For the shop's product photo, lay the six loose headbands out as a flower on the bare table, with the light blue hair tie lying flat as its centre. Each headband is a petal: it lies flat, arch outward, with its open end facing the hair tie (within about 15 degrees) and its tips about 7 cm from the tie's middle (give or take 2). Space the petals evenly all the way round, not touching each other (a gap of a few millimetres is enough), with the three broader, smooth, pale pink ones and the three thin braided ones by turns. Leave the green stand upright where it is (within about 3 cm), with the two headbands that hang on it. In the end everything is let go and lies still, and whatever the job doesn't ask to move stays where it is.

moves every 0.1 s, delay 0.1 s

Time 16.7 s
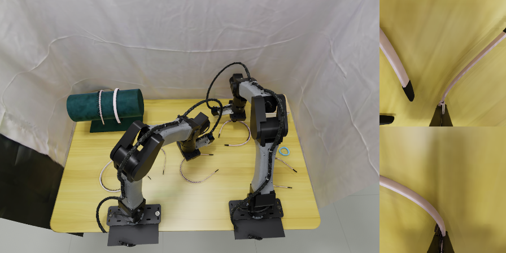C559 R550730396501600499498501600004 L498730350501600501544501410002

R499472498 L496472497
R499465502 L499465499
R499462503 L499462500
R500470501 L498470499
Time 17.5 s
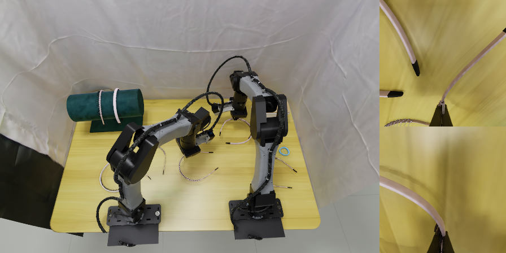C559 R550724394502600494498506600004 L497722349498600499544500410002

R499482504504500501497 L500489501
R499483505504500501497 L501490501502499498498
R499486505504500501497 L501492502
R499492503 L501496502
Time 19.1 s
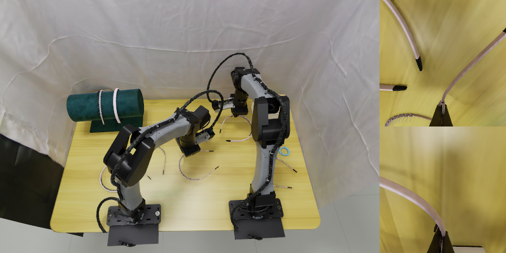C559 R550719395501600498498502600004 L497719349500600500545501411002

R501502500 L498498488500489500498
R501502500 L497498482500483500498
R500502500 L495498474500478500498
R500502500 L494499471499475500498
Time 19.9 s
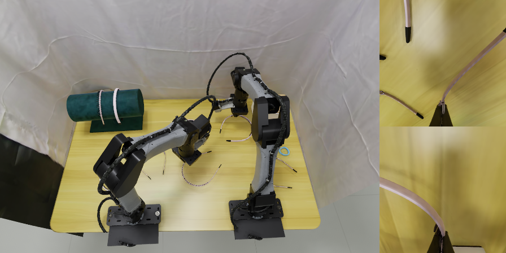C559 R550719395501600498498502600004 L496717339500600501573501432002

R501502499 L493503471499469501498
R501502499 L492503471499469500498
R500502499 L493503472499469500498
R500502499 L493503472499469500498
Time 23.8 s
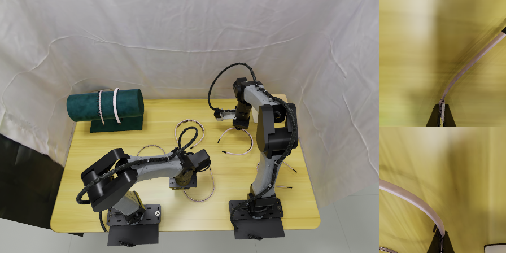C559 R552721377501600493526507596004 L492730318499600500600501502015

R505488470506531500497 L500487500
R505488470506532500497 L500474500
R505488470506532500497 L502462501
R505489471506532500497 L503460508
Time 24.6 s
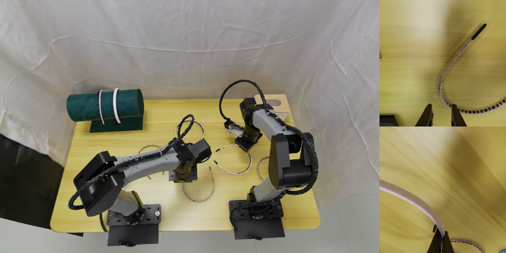C559 R555719352501600494574503568004 L492717323500600501600499504023

R504496482504522500497 L492494534499501501507
R504500480503522500497 L493495537499502501507
R504502479503521500497 L494495541
R503502483504519500497 L495495544500501499500
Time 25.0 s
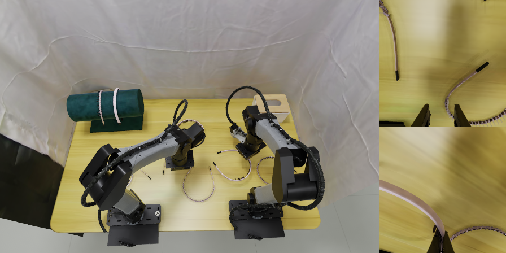C559 R557720344501600494586502551004 L489716334499600500600501508029

R503503488505517500497 L495495545
R503504491505515500497 L495495543501501499500
R502507495505513500497 L495496543501501499507
R502510499506510500497 L494496544501501500506
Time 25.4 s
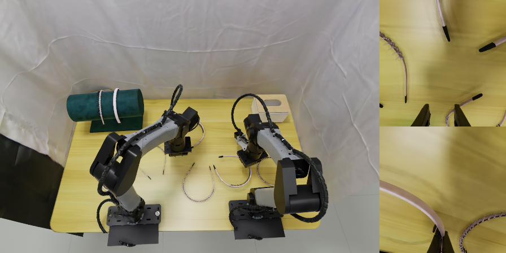C559 R558723337500600494592502538004 L487716347499600500600501509031

R501510502506508500497 L494496543
R501509506506506500497 L493499544500500500500
R501506510507504500497 L492501541
R501505511506503500497 L492502539
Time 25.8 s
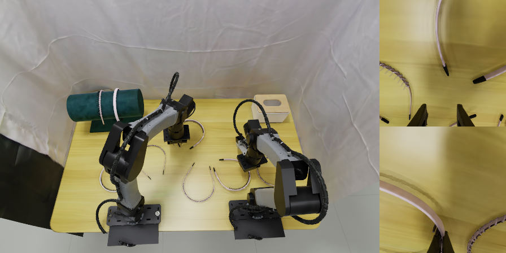C559 R558728335500600494595502533004 L485716361499600500599501511035

R501503509505502500497 L494501527
R501502508504502500497 L495501522500501500507
R501501507504502500497 L495502519500500500507
R501501506504502500497 L495504521
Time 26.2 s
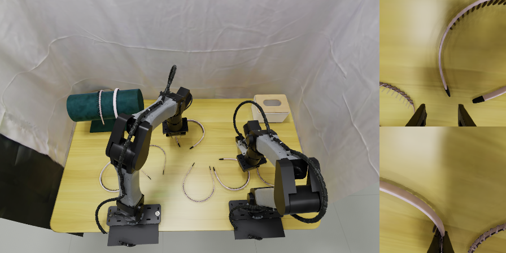C559 R558729336500600496595501532004 L484718369499600500599501511039

R501501505503502500497 L496504520
R501500505503502500497 L497503517
R501499506503502500497 L498501515
R501499505503502500497 L497501514
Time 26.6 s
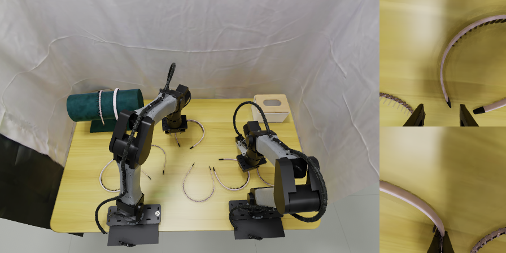C559 R558730336500600496595501532004 L483720373499600499599501511041

R501499505503502500497 L497503514
R501500505503502500497 L497504514
R501500504 L498504515501499499500
R501499503 L498501514
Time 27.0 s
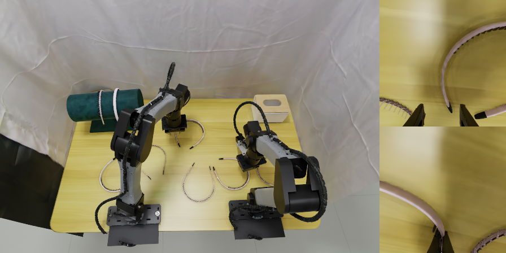C559 R558730337500600497595501531004 L482721374498600498599502511041

R501499503 L499499513
R501499503 L500498511
R501499503 L500498510
R501499503 L500498510
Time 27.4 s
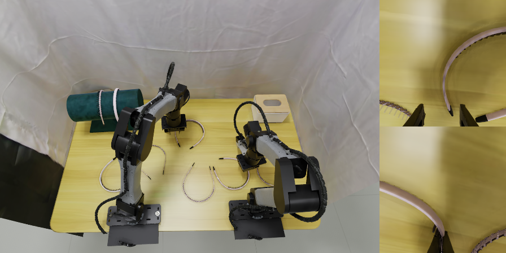C559 R558730337500600497595501531004 L482722375499600498599502512041

R501499502 L500499508
R501499502 L500500505
R500499502 L501501502
hold
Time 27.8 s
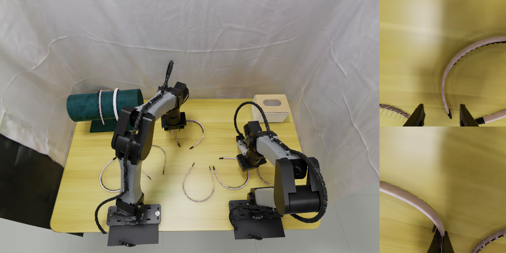C559 R558730337500600498595501530004 L482721378500600500599500512041

hold
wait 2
R500499500500499500524 L500506501
R500499500500499500524 L500514501500501500500
R500492500500500500517 L499521501
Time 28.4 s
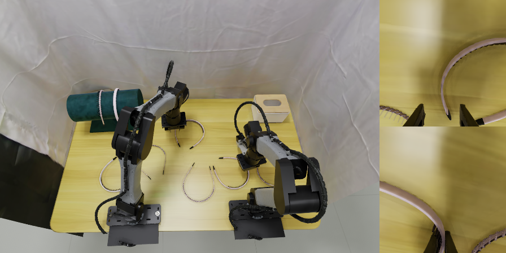C559 R558730337500600499595501530018 L482722378500600500599500512041

R500486499 L498526498
R500474500 L497526495
R500465502 L497524495
R502465501499497500500 L498518496
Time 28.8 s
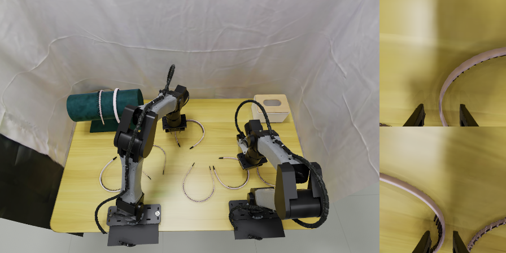C559 R558726338499600500595500530026 L482728379500600500599500511041

R505470498497495500500 L498514496
R511480497496488499500 L498510496499500501493
R515486499496481499500 L497510495499500501493
R519491503497475500500 L497511494499500501484
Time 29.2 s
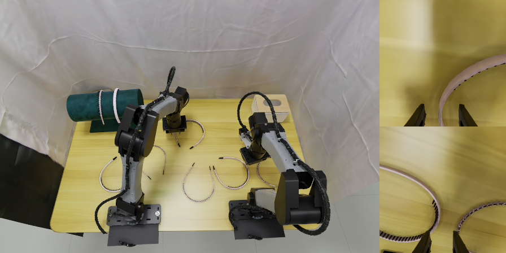C559 R560717339499600501594500533026 L482730379500600501599500511038

R521495507498470500500 L498511494499501501488
R522498509498468500506 L498511493498500501479
R521499510499466500506 L498510493498500501485
R521498512500465500505 L498510492498500501488
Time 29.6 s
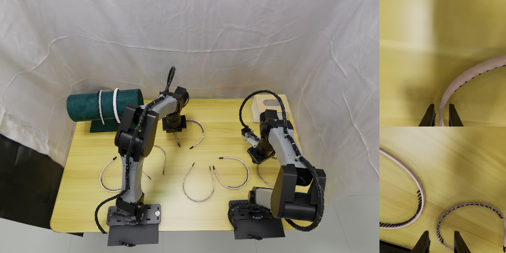C559 R567716340500600499585501553030 L482730380500600502599500511014

R522498513500465500500 L498510492
R522498514500465500500 L498509492498500501492
R522499514500465500500 L498507491
R522499514501465500500 L498503491497500501500
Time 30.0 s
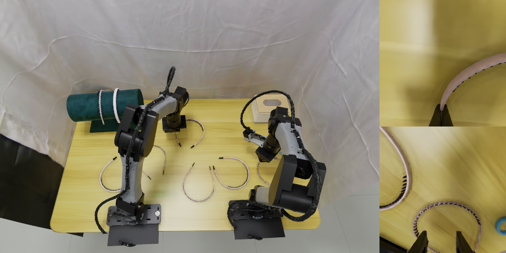C559 R573716343500600498566502575033 L482730380499600502599500511003

R523499514501465500500 L498498491497500501500
R522502514500466500505 L499489492
R520505513500468500505 L499482492
R515506510500474500500 L499479493
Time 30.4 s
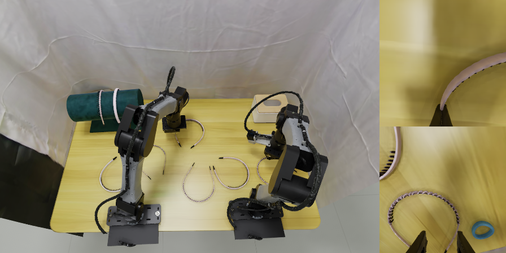C559 R580716346500600498542502591037 L482730379499600501599501511002

R512507508500479500500 L500475495
R510507508500483500500 L501473497
R509507507500486500500 L501472498
R508507507500488500500 L501472498
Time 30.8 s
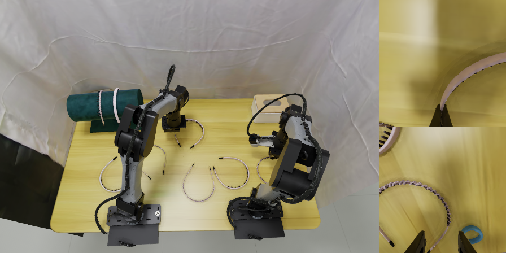C559 R583719348500600498525502597038 L482727378498600499599502511002

R507506506500490500500 L501472498
R506507505500491500500 L501473497
R505508504499492501500 L501473497
R505509503499493501500 L501475497
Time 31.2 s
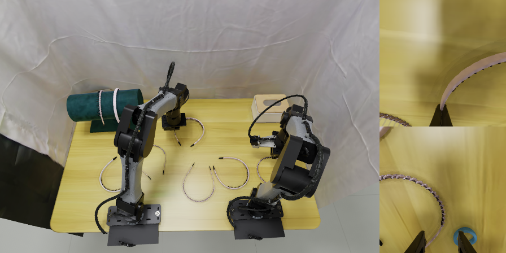C559 R585720349501600499516500599038 L482724378498600498599502511002

R503508501498495501500 L501477498
R501505500499496501500 L501480498
R500504499498497501500 L501481498
R500504499498498501500 L501482499
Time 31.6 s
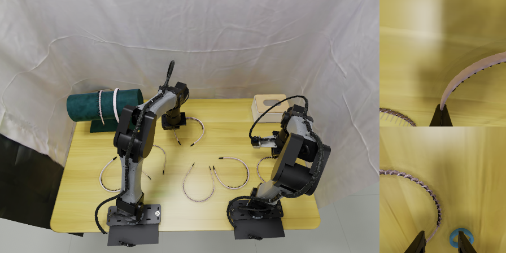C559 R586721350501600500514500599038 L482723378498600498599502511002

R499504498498498501500 L501482499
R499504498498498501500 L502484500
R499504498 L501489500
R499503498 L500497499
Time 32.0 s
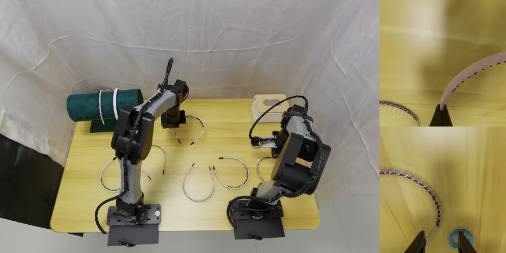C559 R586722350501600499513501599038 L482718378499600500599501511002

R500502499 L499502498
L500503499
L500503499
L500503499
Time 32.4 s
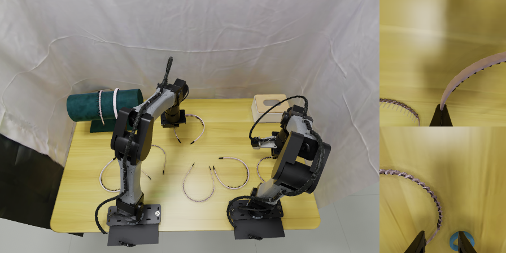C559 R586722350500600498512502599038 L482718378499600501599501511002

L500503499
L500503500
L500503500
L499503499
L500502499
R500507499 L500502500
R500514498 L500502499
R500521498 L499502500
R500525498 L500502499
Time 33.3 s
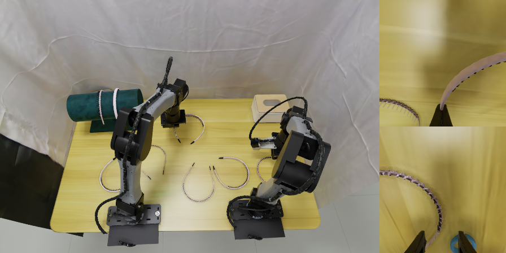C559 R586724349500600498512502599038 L482718378499600501599501511002

R501520502 L500502500
R502516503 L500502499
R502509504 L499502500
R501505503 L500502500
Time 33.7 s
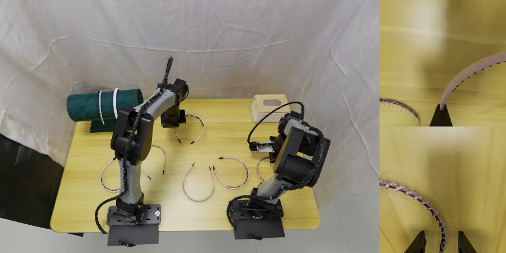C559 R586730348499600497512503599038 L482718378499600501599501511002

R501505502 L500502499
R501506502 L500502499
R501506502501499500485 L506501504
R501507502501499500485 L513499510
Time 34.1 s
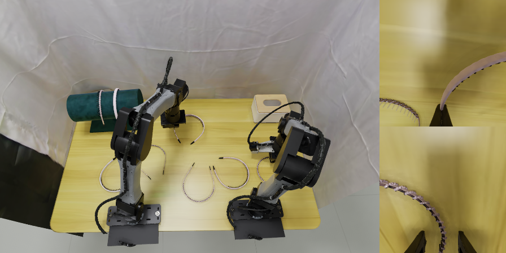C559 R586730349499600497512503599035 L482718378499600500599501511002

R500506500500499500479 L525499519
R499506496498500500486 L534497525
R499505496498500500492 L538497526
R499505495 L536502523
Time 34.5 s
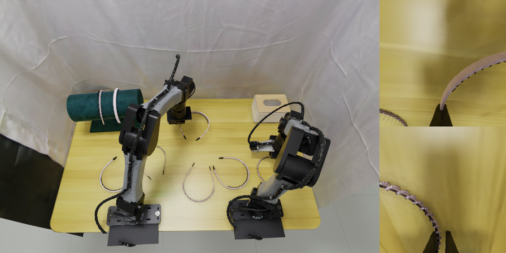C559 R587731350500600499511501599011 L489719385499600501599500511002

R499505495 L534506521498498500499
R499505496 L525507514498498501499
R499504495498500500490 L519511509
R499504495498500500490 L513514504
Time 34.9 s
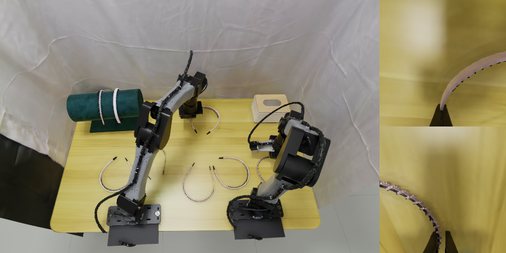C559 R587731350500600500511501599006 L500723393500600501599500511002

R498498495 L508514503
R499493495 L505514502
R498486495 L504509503
R498480496 L503506503
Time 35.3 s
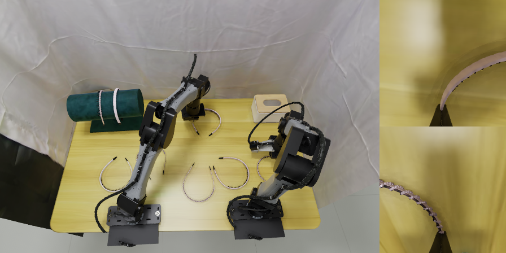C559 R587731350500600499511501599001 L502727393499600499599501512002

R499475498 L502507501
R501473503 L502507500
R502474504503500499500 L502506500
R501476503 L502505500
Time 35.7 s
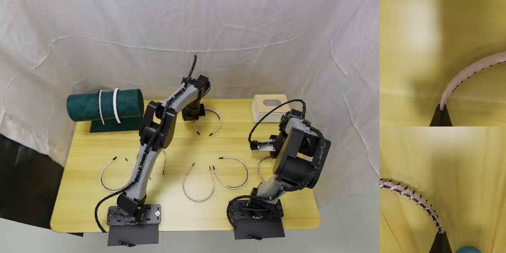C559 R586727348499600496511504599001 L502728393499600500599501512002

R501478502 L502505500
R501477503 L501505500
R501477504503500499500 L501505499
R501479504503500499500 L501505499
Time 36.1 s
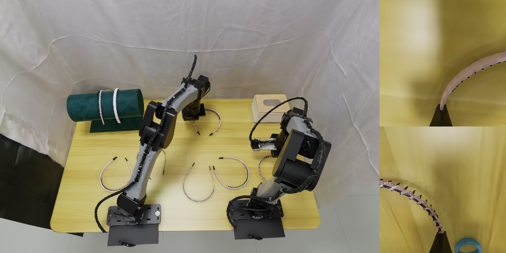C559 R586724348499600495511505599001 L502728394500600500599500513002

R501483504503500499500 L501504499
R501486504 L501503499
R501486504503500499500 L501502500
R501486505503500499500
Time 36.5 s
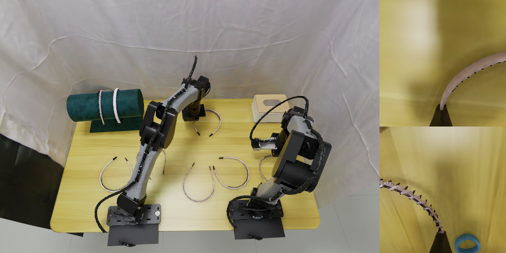C559 R586723348498600495511505599001 L503729393499600500599501512002

R501486505503500498500
R501488505503500498500
R500493502
R500498500
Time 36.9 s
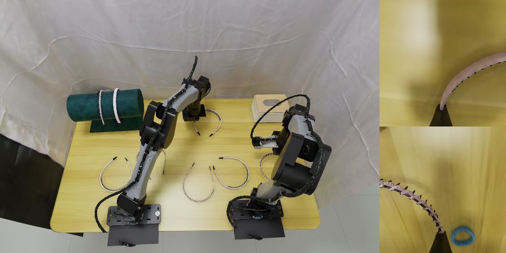C559 R587720349500600498511502599001 L503730393499600500599501512002

hold
hold
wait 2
R499499502501503500500
R498499502501505500500
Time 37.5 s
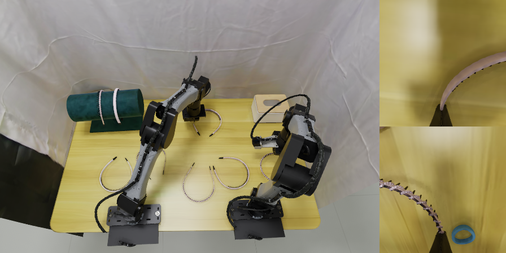C559 R587719349500600497512503599001 L503730393499600500599501512002

R495498503501512500500
R492496504501517500500
R490496505501523500500
R489496505501527500500
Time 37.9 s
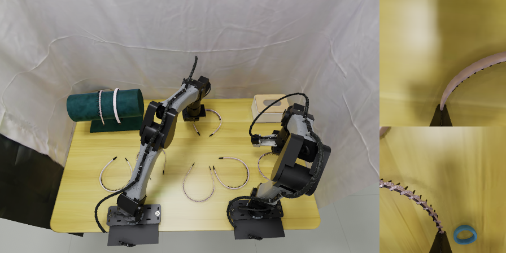C559 R585719349500600497522502598001 L503730393499600500599501512002

R489497504500530500500 L500500500500500500526
R489498504500531501500 L500499500500500500526
R489499505501531500500 L500492500500500500519
R489499505501531500500 L501486500
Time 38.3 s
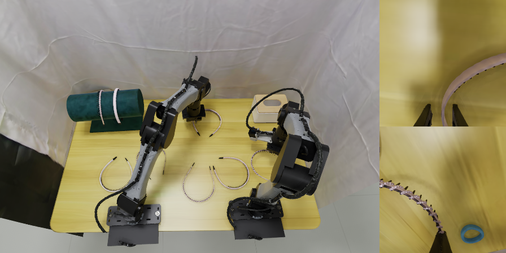C559 R582718351500600497547502588001 L502730393498600500599502512026

R488500505501532500500 L502474500
R489500505501532500500 L501462499
R489500505501532500500 L499459498500502499500
R489500505501532500500 L495462493499505499500
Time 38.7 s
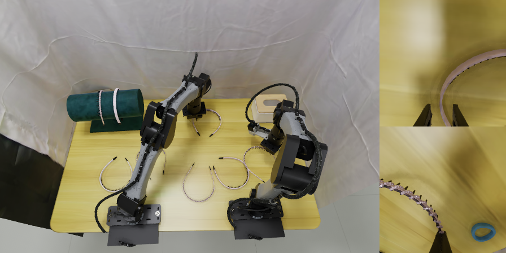C559 R579718352500600498570502572001 L503725395499600501599501512026

R489500505501532500500 L488470487498511500500
R489500505501532500500 L483474484499518499500
R490500506501532500500 L480474483501524498500
R490500506501532500500 L478473485503527497500
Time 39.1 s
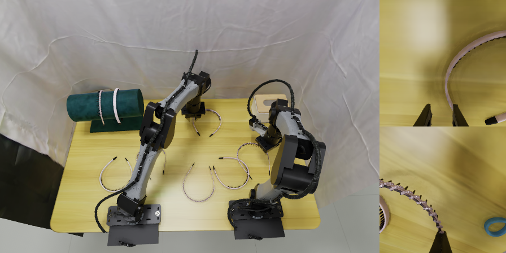C559 R575718353500600498587501549001 L501722391496600496600504501026

R490500507501532500500 L479472492505528495500
R489500507501532500500 L479475495506529495500
R489501507501532501500 L480479494505530495505
R489501507501532501500 L480480493505531495500
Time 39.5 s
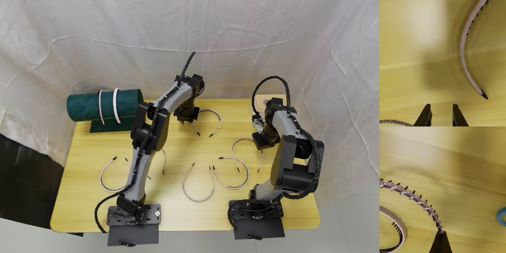C559 R572718354500600498598500518001 L493720384496600495596503472028

R489502507501532501500 L480480493506531495500
R488502508500532501500 L479480493506531495500
R488503508500532501500 L479480493506532495500
R488503508500532501500 L480480494506532495500
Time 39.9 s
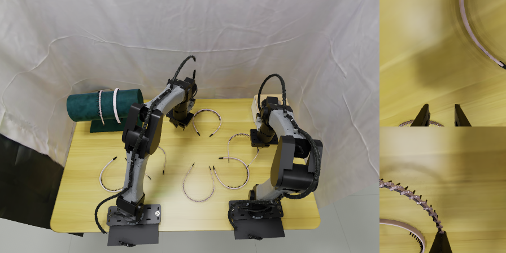C559 R569717355501600499600499492001 L487720380496600494586501449030

R488504507500532501500 L480482493506532495500
R488503507501532501500 L480482492506531495500
R488503508501532501500 L479483492506531495500
R488503508501532501500 L479483492506531495500
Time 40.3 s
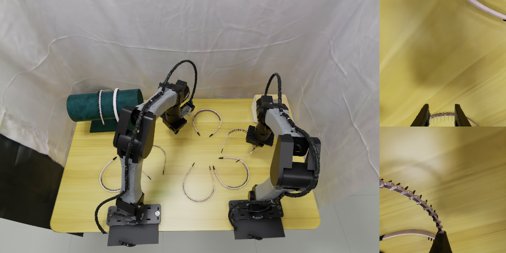C559 R566717356501600498592499460001 L480719375497600495565498424030

R488505509501532501500 L480483492505532496505
R488507509501532501500 L480484491505532496505
R489513509500528501500 L480485491505532496500
R490517510501525501500 L479485489505532496500
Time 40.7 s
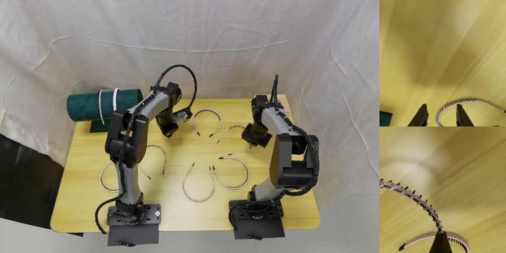C559 R563718357501600498579498439001 L474718371497600495544497410034

R493523509502519501500 L479485490505532496500
R494527507502515501500 L480486490505532496500
R496528504501509501500 L481491490505530496500
R496525503500505501500 L483496490504528496500
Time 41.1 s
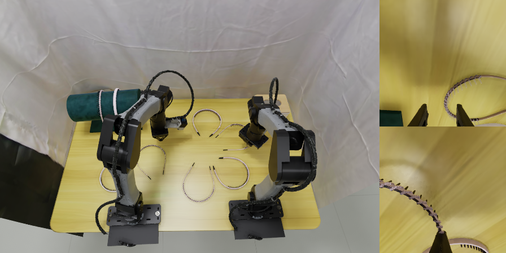C559 R561722358500600498567499425001 L467718367497600496516497401034

R497520504 L487498493504523496500
R497516503 L491498496505519496505
R498514501 L494497498506515496505
R498513499 L495496499506513496500
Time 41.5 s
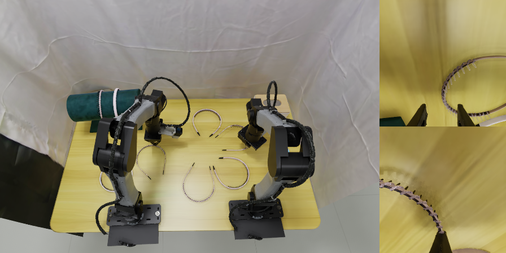C559 R561726359500600499564499423001 L462721363497600495495495400037

R498513498 L495495500506511496500
R498513498 L496493501505508497500
R498512498 L497494500505506497500
R497512498 L498495500505505497500
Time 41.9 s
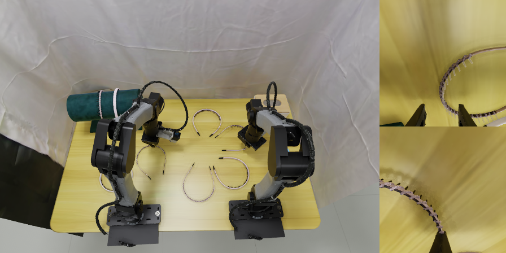C559 R561727359500600500564500423001 L460723363497600496485496401038

R498511497 L497496499504505497500
R498511497 L498493500504503497500
R498511497 L499491501504502497500
R498510497 L499491500504501497500
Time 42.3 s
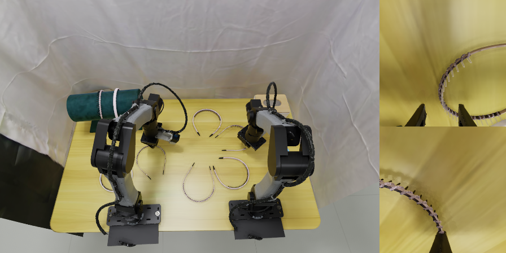C559 R561728359500600500564500423001 L460724362497600497481496402038

R498508497 L499491500504501497500
R498504500 L499491499504500497500
R499502501 L500490500504500497500
L501491500503500497500
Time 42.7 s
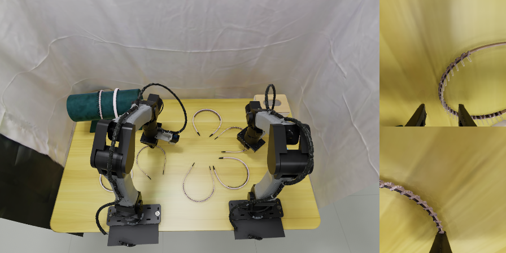C559 R560730359500600499564499423001 L459723362498600498481497402038

L502494501502500497500
L502498499
L502500499
L502500499
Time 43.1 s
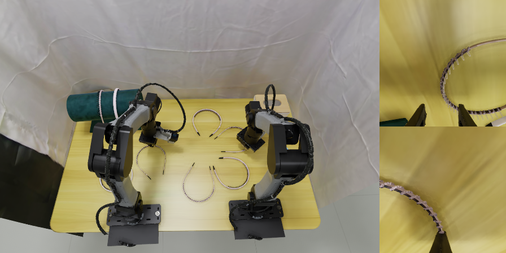C559 R560730359500600499564500423001 L459722362500600500481500402038

hold
hold
hold
hold
